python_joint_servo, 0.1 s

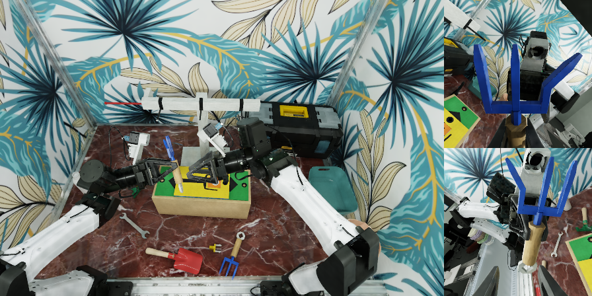R joints 30 82 79 -30 -66 7, 234 1 362, -15 97 -21, 80 0 -60, 44. L joints -21 68 39 47 56 -59, 258 56 357, 20 -96 17, -71 -3 70, 19. Camera -108 -64 896, 62 -2 -78, 0 -100 2
right.servo_j([0.517, 1.423, 1.385, -0.519, -1.151, 0.126])
right.gripper.move(0.044)
left.servo_j([-0.359, 1.185, 0.684, 0.818, 0.977, -1.038])
left.gripper.move(0.019)

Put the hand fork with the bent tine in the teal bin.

left.servo_j([-0.361, 1.185, 0.706, 0.908, 1.005, -1.016])
left.gripper.move(0.000)
